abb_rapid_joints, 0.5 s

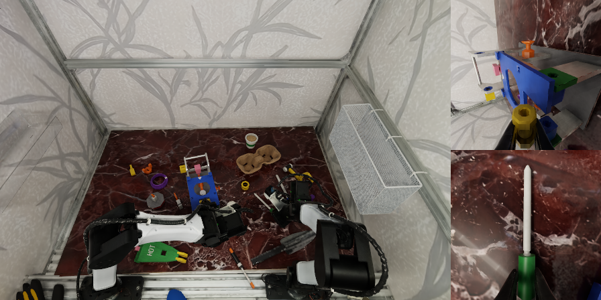R joints -5 80 28 -19 -19 -41, 259 -276 16, 36 29 -89, 62 -78 0, 20. L joints -70 111 72 -40 -59 12, 258 1 107, 84 21 -51, -50 -11 -86, 19. Camera -121 -72 892, 63 0 -78, -1 -100 0
T_ROB_R: MoveAbsJ [-5.3,79.9,28.5,-18.5,-18.7,-40.6], vmax, fine, tool0;
T_ROB_R: g_MoveTo 19.5;
T_ROB_L: MoveAbsJ [-70.1,111.1,72.0,-40.3,-59.3,12.2], vmax, fine, tool0;
T_ROB_L: g_MoveTo 19.2;

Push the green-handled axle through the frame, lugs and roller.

T_ROB_R: MoveAbsJ [-5.8,76.4,33.6,-28.6,-19.7,-43.3], vmax, fine, tool0;
T_ROB_R: g_MoveTo 0.0;
T_ROB_L: g_MoveTo 0.2;
